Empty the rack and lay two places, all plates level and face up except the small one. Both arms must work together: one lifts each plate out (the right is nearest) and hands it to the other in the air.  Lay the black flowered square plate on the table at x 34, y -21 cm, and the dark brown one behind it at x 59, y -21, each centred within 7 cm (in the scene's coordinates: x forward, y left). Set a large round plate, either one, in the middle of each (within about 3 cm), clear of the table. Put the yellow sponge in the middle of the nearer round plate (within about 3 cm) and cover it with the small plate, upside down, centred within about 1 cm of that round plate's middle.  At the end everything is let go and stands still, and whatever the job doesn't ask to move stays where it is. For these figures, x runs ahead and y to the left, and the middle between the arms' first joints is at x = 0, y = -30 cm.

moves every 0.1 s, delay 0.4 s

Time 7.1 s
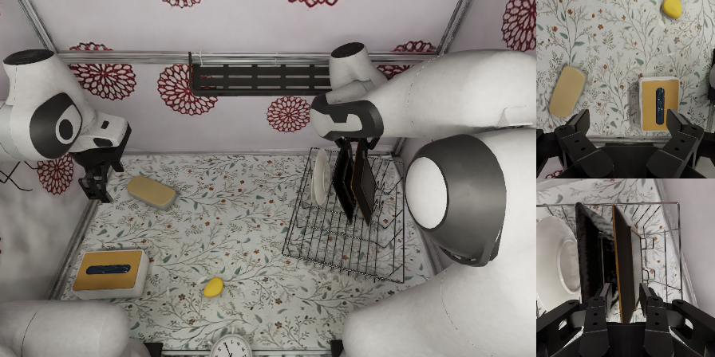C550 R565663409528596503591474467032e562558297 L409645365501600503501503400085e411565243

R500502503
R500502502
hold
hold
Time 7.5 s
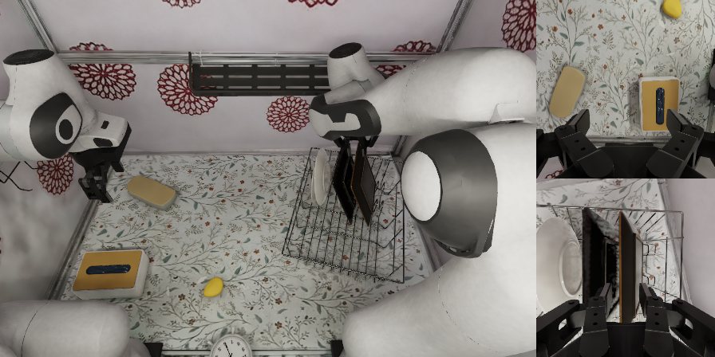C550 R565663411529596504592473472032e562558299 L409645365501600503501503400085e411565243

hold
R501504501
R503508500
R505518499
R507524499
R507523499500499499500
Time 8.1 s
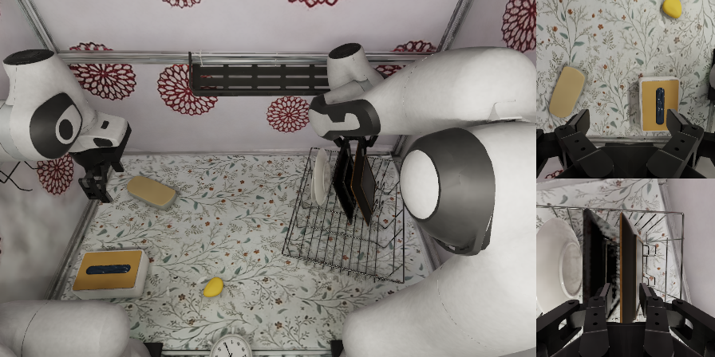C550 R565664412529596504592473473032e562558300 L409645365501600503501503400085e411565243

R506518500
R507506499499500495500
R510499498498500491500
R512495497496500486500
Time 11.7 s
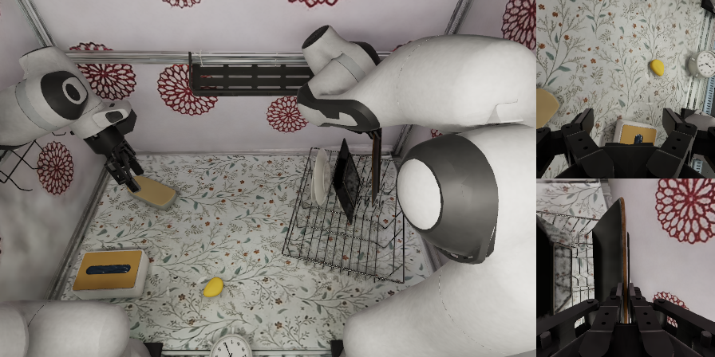C550 R575645410560580497578441478005e560558299 L419652373534592480525471408077e409557272

R505462499503497513496 L510506510492493491500
R499466497503496515496 L511508512491492490494
R488479496503496517496 L514506513490490488494
R476495498503496519496 L514507515489489488493
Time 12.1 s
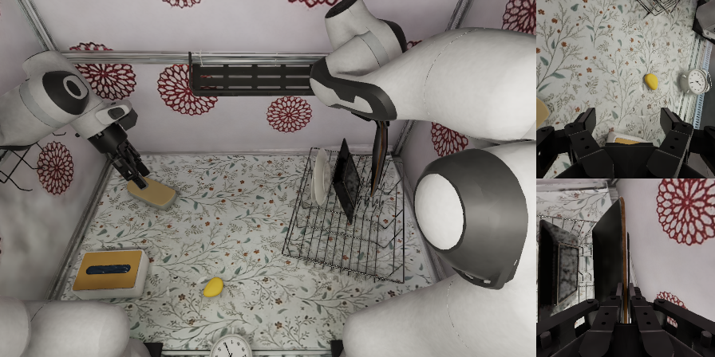C550 R576633409548588501586454479005e563557291 L422654376545586476531460414072e408557280

R472501498503495519496 L514509514489489488500
R470506496503495519496 L515508514489490488495
R469506496504495519496 L515507515490490488500
R469505497504495519496 L513507515490489488494
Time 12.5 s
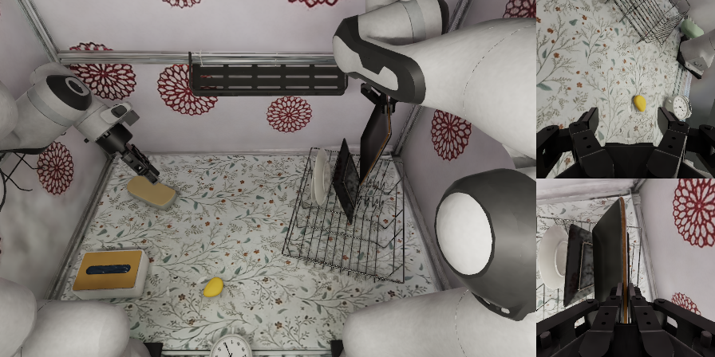C550 R574621408526596507595476481005e566556283 L427657381561574472534443425066e407557292

R468506497503495519496 L513507515489489487500
R467510501502496517496 L512506512490491489494
R467513503502496515496 L511506512492492490500
R472513503501496512496 L510504510494493492500
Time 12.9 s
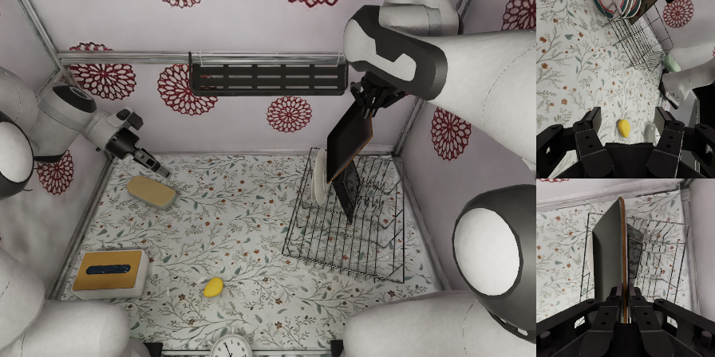C550 R561624406497599512599504487005e568557279 L434661386577557473534426441060e406560304

R472514504501497511496 L508504509494493493500
R471514506501497510496 L508505509493493493500
R468516506501496511496 L510504509493493492500
R479510504500497508496 L506504506496496495500
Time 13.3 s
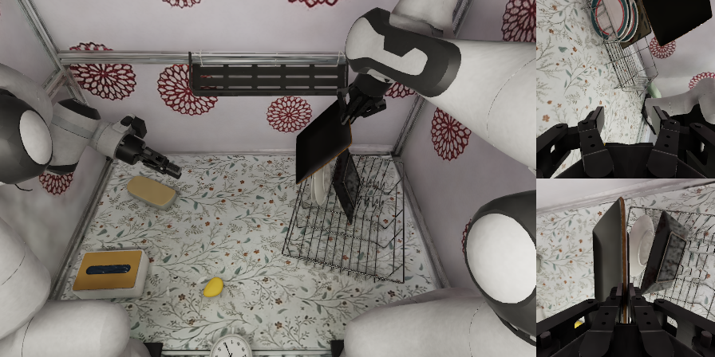C550 R550628406476596513597525493005e570557278 L438664391588542477529415455054e405564313

R481509505501498508496 L506504507496496495494
R475510505501497510496 L507502509494494493494
R465517504501497512496 L509506510493493491500
R477513505501498507496 L506506506496496495500
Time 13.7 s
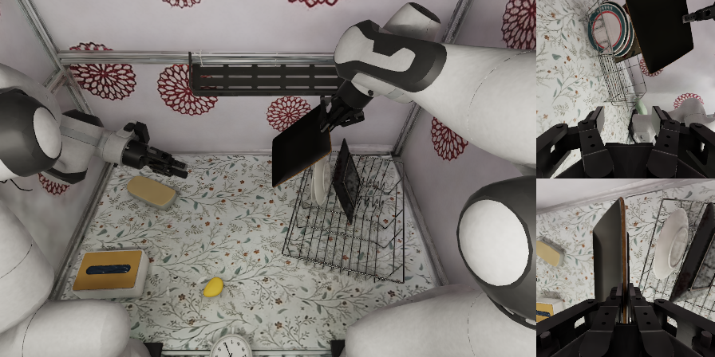C550 R536637407460591511592540498005e569557282 L442666394594530483523408467054e405567319

R481509505501498508496 L506503506495495495500
R477507504500497510496 L507501508494494494500
R472513505500497511496 L508505508494494493500
R477512505501498507496 L507506506496496494500
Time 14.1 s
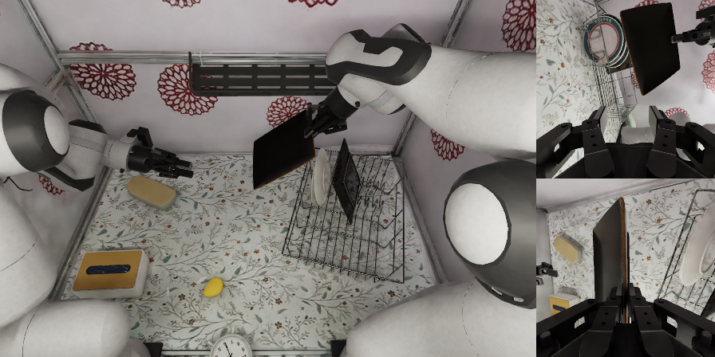C550 R527642408449586509586551501005e568557287 L444667397597520488517405476048e404569323

R483505504501498506496 L507503508495495494494
R487501502501498506496 L506503508495494494494
R488503503500499506496 L506505507495495494500
R490503504500499504496 L506504505496496495500
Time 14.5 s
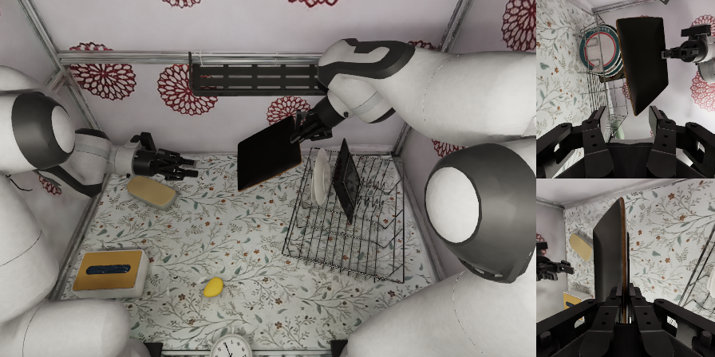C550 R518648409440580507580560504005e566557293 L447669399599512494511402484048e404571327

R491500503501499503496 L504502505497497496500
R494497502 L502501503
R497497501 L502501503498498498500
R499498501 L504502505497496497500
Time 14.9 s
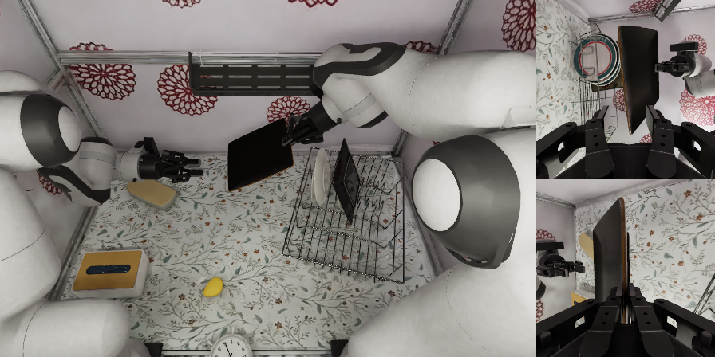C550 R512652410434575506575566506005e563558297 L450670402600503502503400493042e403574330

R498498501 L506504505496496495500
R497497501 L505504504497497496500
R498498501 L502502503498498498500
L500500503
